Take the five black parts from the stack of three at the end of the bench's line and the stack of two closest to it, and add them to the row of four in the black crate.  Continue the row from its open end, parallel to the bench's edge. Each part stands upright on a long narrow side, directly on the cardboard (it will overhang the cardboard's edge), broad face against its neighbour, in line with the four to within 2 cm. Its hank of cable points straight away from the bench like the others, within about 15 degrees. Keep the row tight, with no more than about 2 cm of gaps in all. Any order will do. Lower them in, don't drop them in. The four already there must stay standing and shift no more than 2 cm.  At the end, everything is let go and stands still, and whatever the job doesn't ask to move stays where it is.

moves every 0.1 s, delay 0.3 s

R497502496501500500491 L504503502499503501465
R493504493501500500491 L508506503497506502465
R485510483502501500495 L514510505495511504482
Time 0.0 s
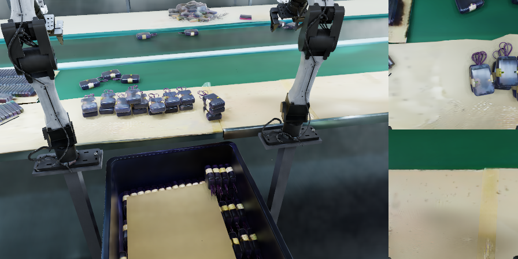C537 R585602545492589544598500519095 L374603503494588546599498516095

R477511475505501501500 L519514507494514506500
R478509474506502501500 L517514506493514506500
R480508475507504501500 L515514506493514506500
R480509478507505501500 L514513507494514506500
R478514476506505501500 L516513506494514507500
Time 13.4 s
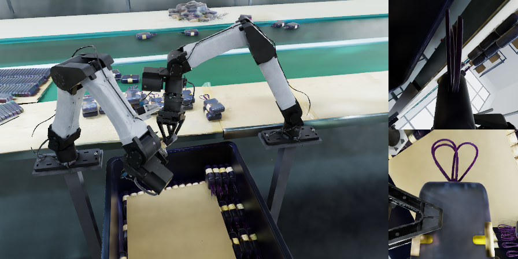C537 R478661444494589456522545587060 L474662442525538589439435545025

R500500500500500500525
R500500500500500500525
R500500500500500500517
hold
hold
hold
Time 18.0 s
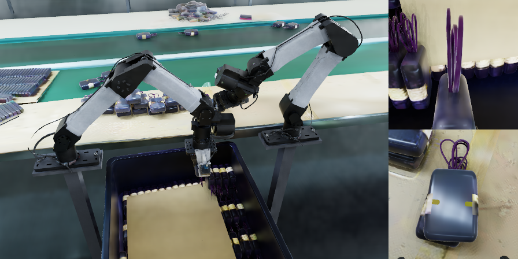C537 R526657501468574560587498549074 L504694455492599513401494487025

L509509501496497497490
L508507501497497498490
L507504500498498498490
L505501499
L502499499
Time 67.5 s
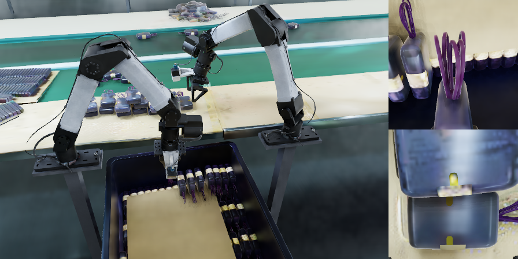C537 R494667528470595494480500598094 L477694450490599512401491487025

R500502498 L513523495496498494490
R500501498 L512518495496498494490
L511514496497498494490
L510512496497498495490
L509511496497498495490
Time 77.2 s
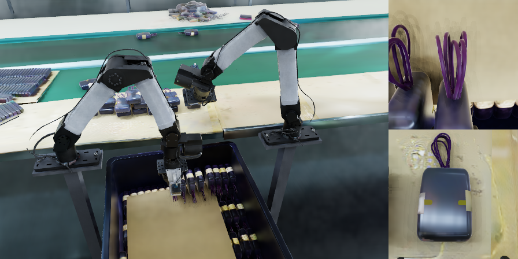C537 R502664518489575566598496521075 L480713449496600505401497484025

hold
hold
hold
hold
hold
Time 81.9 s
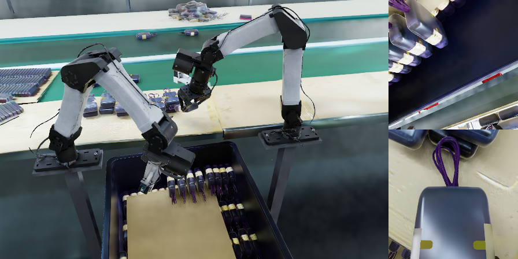C537 R493659493475595518575507566060 L475675439500574567412467535060

R483495450481476499490 L492473499520516506500
R485495449481476499490 L492474499520516507500
R486495448481476499490 L491474499520516508500
R486495448481476499490 L490476501521516508500
R486495447480476499490 L490477503521517509500
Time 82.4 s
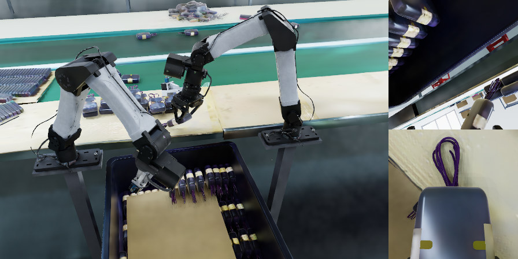C537 R488663477479597491556519581060 L474668436510561579421457544060

R487492449482478499490 L493483510519514509500
R490490453484481500490 L496487515516512508500
R493487459486485500490 L499489516513509506500
R495487465488488500490 L500491514511508504500
R496487474491492500490 L502491511508506502500
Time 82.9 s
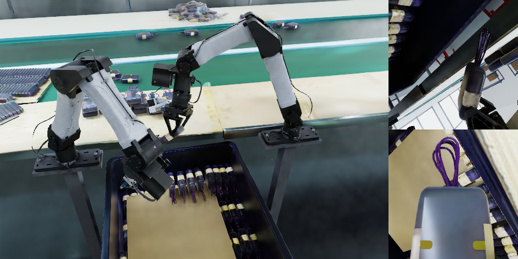C537 R482666460489594468534534588060 L473663435521547586432444547060

R497486478493494501490 L502492510506505501481
R497485480495496501490 L502492510505504501481
R496484480495497501490 L501492510504503500490
R495484480496497501490 L501491509504503500500
R496486481496498501490 L501491509503502500500
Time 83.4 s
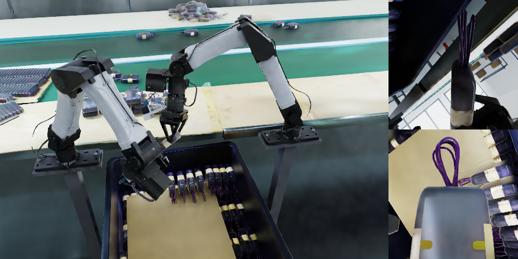C537 R480665452494591459526541588060 L473664438524542588438438547046

R497486482496499500490 L501491509503502500500
R497487483496499500490 L500491509503502499500
R497487485496500500490 L499490507503503500500
R497488487496500501490 L499490505503503500500
R498490489496500500490 L500489504503502499500
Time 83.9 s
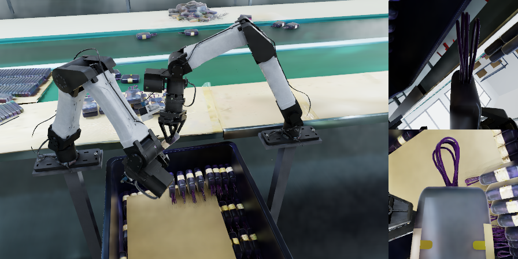C537 R479664448494591458523542588060 L474665440524542588438437547041

R498490490496499500490 L499489504504502499500
R498490490496499501490 L498489504504502500500
R497489490496499501490 L498489504504502500500
R498490491497500501490 L498490503503501500500
R498492493 L498493503
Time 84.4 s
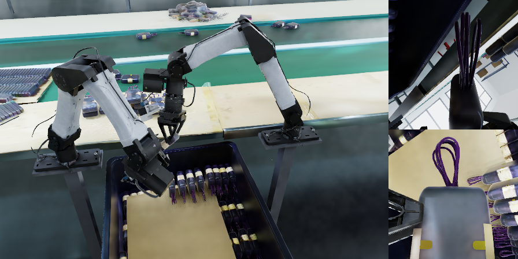C537 R479663447495591458523542588060 L474665441525541587438437547041

R500496497 L498496502
R500498500 L498498501
hold
hold
hold
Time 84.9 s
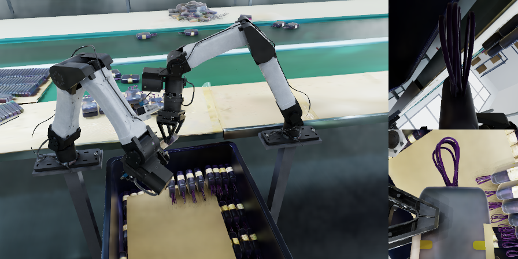C537 R478661444495589455523545587060 L474662441527539588438437547041

R499498501
hold
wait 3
L500501500499500500473
L500501500500500500473
L500501500500500500486
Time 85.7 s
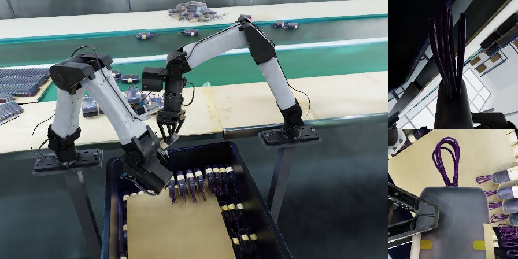C537 R478661444495589455523545586060 L474662442526539588439436546041

L500501500499500499490
L500501500500500500490
L500501500500500500490
R500499501500500500525
R500499500500500500525
R500499500500500500517
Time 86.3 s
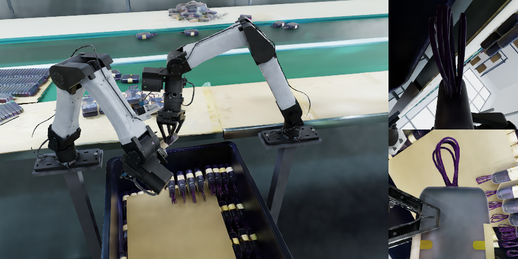C537 R478661444495589455523545586060 L474662442526539588439436546025

hold
R502501500
R502501500
R503491506
R504480511
R510472519502501501500 L498505497498498499490
R516467527503503502500 L497510494495496498490
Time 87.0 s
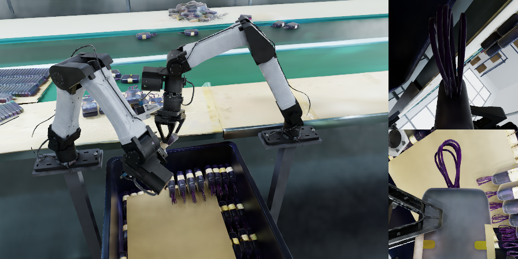C537 R478660444494589455523545586084 L474662442526539588439436546025

R522469530504504502500 L496514492494495498490
R529479532507506501500 L495517492492492498490
R535493532509508498500 L496519493490490498490
R538500534510509497500 L497518492488489497490
R526503526508507498500 L498513494491491498490
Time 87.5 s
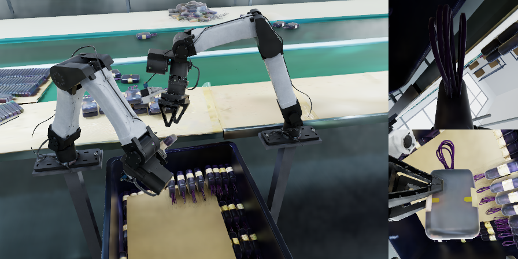C537 R481648452488589457525545586084 L473664441524542588435439546025

R524501527509508499500 L498512496490491498490
R526501529509509499500 L499512499489490498490
R531500534510511499500 L500513500487488497490
R522499528509509500500 L502510499490491497490
R522499527509509500500 L503508497489491496490
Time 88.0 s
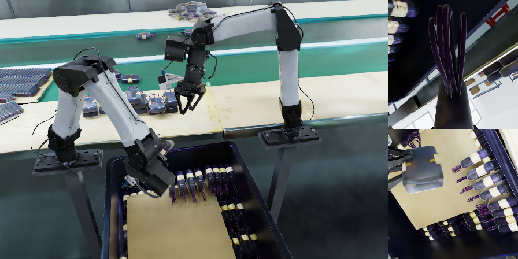C537 R493644462485593465534538586084 L471669440516551584429447546025

R525501529509509499500 L504507497488490495490
R532502534510511498500 L505507498486488494490
R524501528508509499500 L506504497489490494490
R525500527509508499500 L506503497488490494490
R527502528509509498500 L507503497486489493490
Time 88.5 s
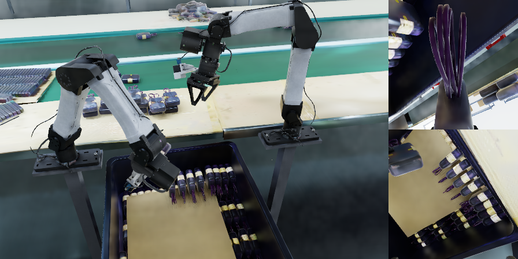C537 R503640472479595475543531585084 L470673441507560580422453542025

R530503530509510497500 L507503498485488493490
R527502527508508498490 L507505499483486491490
R522503522507506498490 L507506498481484491490
R514507515505503497494 L507508498479482490490
R509509509504501496500 L506509498478482491490
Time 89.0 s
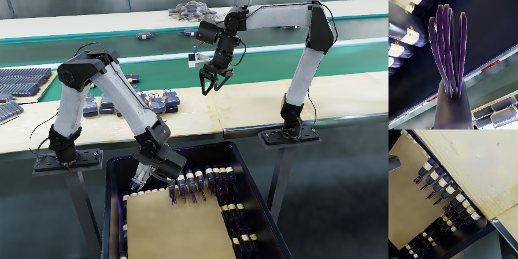C537 R513636483474596487553526581082 L469676443499570571415462536025

R505510505503500496500 L506510497478482490490
R504510504502500496500 L506511497477482491490
R504510504502500496500 L506512497477482491490
R503510504502500496500 L507513496477481490490
R503509503502499497500 L507514495477482490490
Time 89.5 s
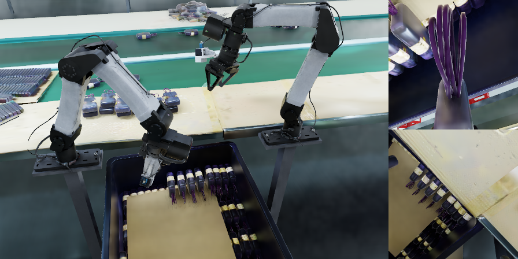C537 R516635487472596491556523579074 L470679446491584553405477521025

R501506502 L508515495477482489490
R500504502 L511518495477482489490
R498502501 L513521495477482488490
R498501501 L514529494480485489490
R498500500 L513539493483488490490
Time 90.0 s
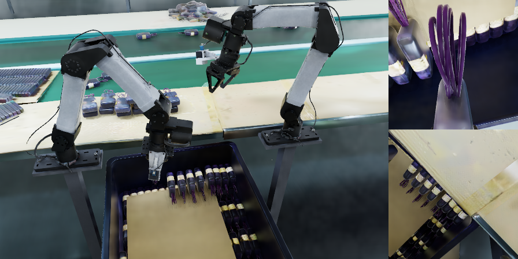C537 R518637487475597493557520580074 L468685448487595529401487501025

L512538492487492493490
L512539492490495494490
L515534493493497493490
L515531494495498494490
L512527494496499495490
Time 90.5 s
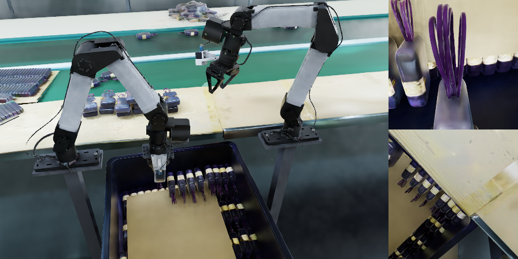C537 R518637488476597493557520580074 L468697449490599510401492485025

L511522495496499495490
L510519495497499495490
L509517495497499496490
L508515495497499497490
L507514495497499497490
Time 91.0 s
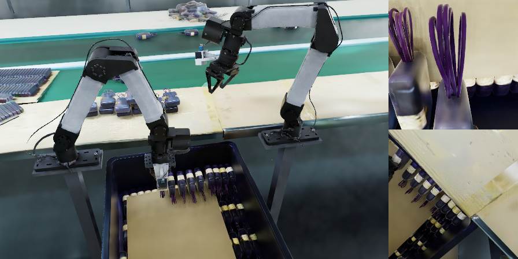C537 R517637488476597493556520580074 L469707448493599508401494484025

L507514495496499497490
L506514495496500497490
L505512495496500498490
L505509495497500498490
L505507495497500498490
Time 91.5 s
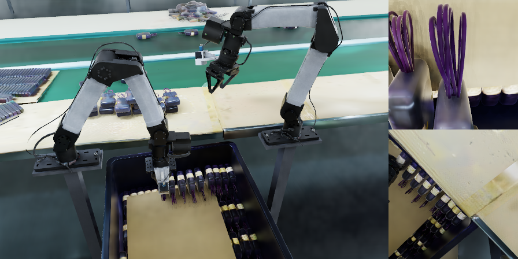C537 R517637488476597493556520580074 L470711448494600508401495484025

L505506495497500498490
L504506495497500499490
L503506495497500499490
L504504496497500499490
L505502497498500498490
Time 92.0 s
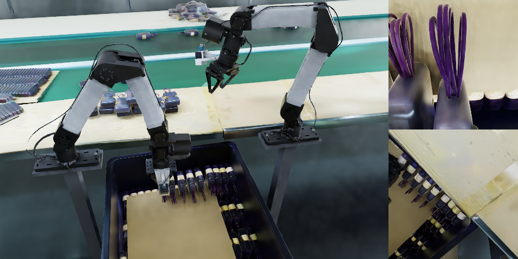C537 R517637488476597493556520580074 L470712448495600508401496484025

L505500498
L504500499
hold
hold
hold
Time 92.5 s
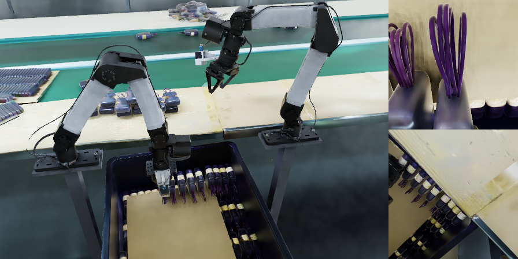C537 R517637488476597493556520580074 L471714447496600505401496484025

L501502500
L500504500
L500504500
L500503500
L501501500500500500514
L501501500500500500507
hold
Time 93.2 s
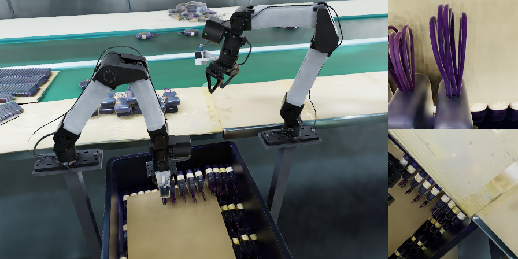C537 R517637488476597493556520580074 L471715447496600505401496484025

hold
hold
hold
hold
hold
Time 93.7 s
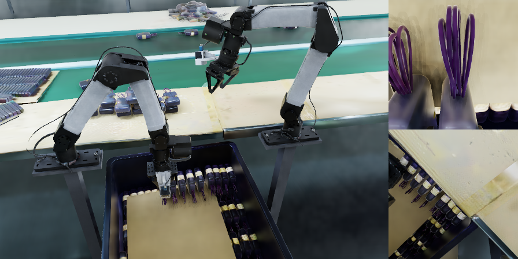C537 R517637488476597493556520580074 L471715447496600505401497484031

hold
L499493500
L499486500
L499475500
L501464500
L499461502501500492500
L493465503501500486500
L485477503502500481500
L488487505502500477500
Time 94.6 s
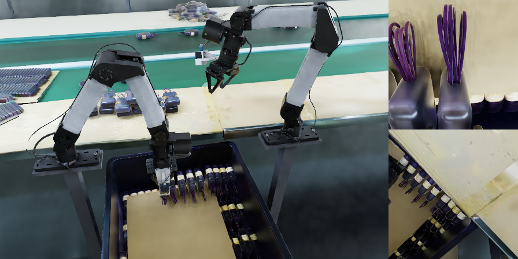C537 R517637488476597493556520580074 L471710447496600505401497484031

L498492507502501473500
L506493508503501469500
L512495508504502467469
L516497508504502466469
L523507508504502471489
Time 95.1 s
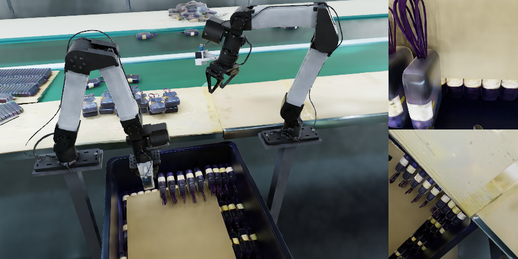C537 R517637488476597493556520580074 L460705447513599506402514483031

L527516507503502477500
L531521506503502481500
L531520506503501483500
L535514507503501485500
L537508508503501486500
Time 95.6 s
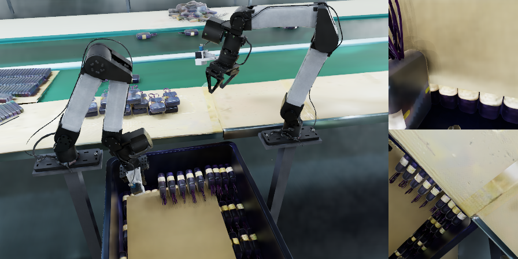C537 R517637488476597493556520580074 L456714448533594507407533484000

L537499508502501488500
L532496507502501492500
L527494506501501495500
L522496505
L521496505
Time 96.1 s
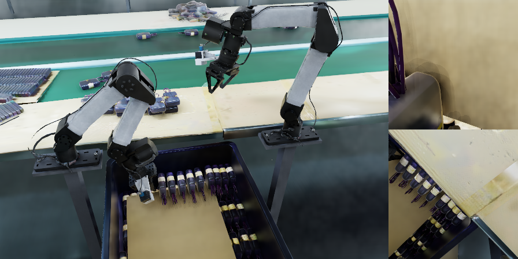C537 R517637488476597493556520580074 L466722450543590509411543485000

L523495506
L518493505
L517492505501500497500
L516492505501500497500
L519491505501500496500
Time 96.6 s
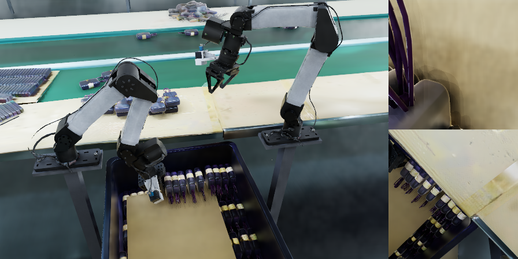C537 R517637488476597493556520580074 L473724451543590508411544485000

L519490505501500495500
L518489505501500495500
L518489505501500495500
L521489505501500495500
L522489506502500494500
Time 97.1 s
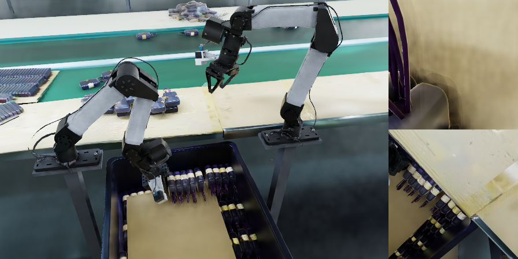C537 R517637488476597493556520580074 L476724451541591508411542485000

L520488505502500494500
L516488505502500494500
L514489504501500495500
L514489504501500494500
L514488504502500494500
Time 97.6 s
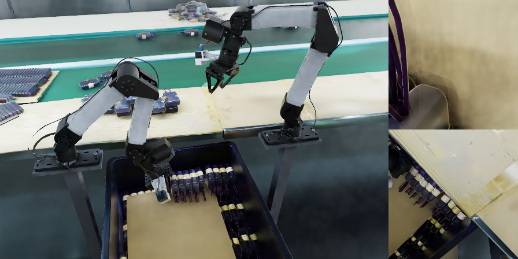C537 R517637488476597493556520580074 L478725452541591508410542485000

L514488504502500494500
L514488504502500494500
L513489504501500495500
L510492503501500496500
L507495503501500497500
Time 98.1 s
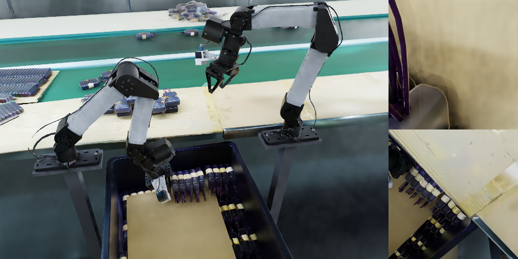C537 R517637488476597493556520580074 L478724452541591508410542485000

L504498502
L502500502
L502500501
hold
hold
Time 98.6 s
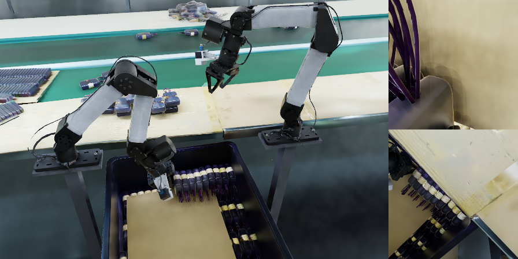C537 R517637488476597493556520580074 L481722452545589509412545486000

hold
L493498499
L486495498
L480481497
L476469496
L477455496500500503500
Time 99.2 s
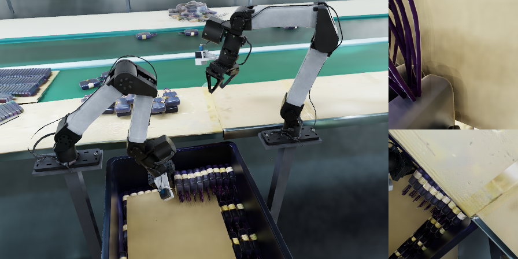C537 R517637488476597493556520580074 L481721453546588509413547486000

L477451496499500505500
L472456495498500509500
L466465494498500513500
L461484493497500516540
L459498492497500518540
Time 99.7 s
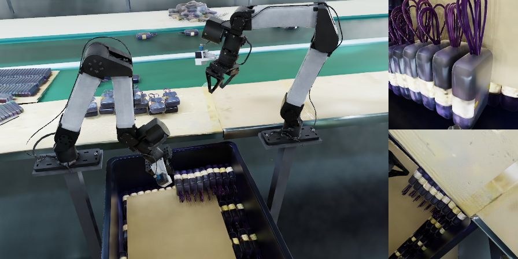C537 R517637488476597493556520580074 L483700453556582511419557487000

L462513492497500518535
L467518493497500516511
L473518495498500513506
L478515496498500510500
L481513496498500509500
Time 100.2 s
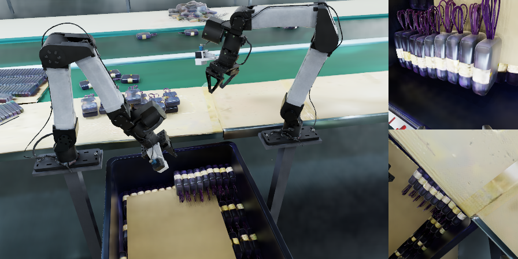C537 R517637488476597493556520580074 L479687453554583511418555487047

L482512496498500508500
L484511496499500507500
L487509497499500505500
L491506498499500504500
L496503499
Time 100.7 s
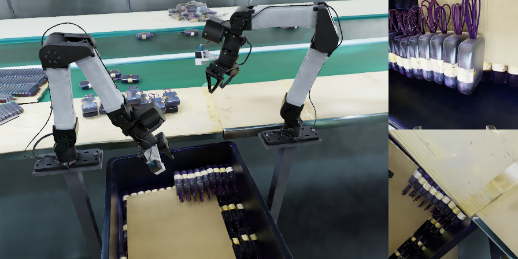C537 R517637488476597493556520580074 L476689452549587510414550486050

hold
hold
L502499500
L502499500
L502499500
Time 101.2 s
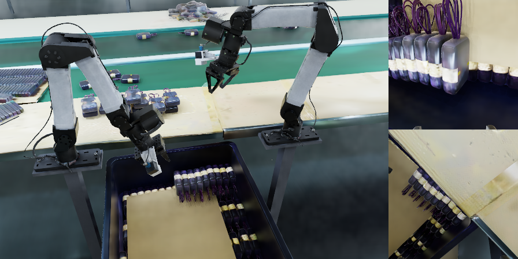C537 R517637488476597493556520580074 L473691451545589509412546486050

L502499500
L502499500
L502500500
L502499500
L502500500
L502499500
L502500500
L502500500
L502500500
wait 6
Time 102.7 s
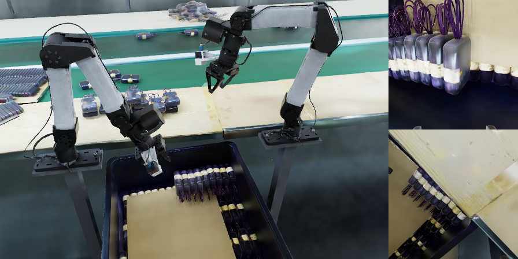C537 R517637488476597493556520580074 L473691451545589509412546486050

done
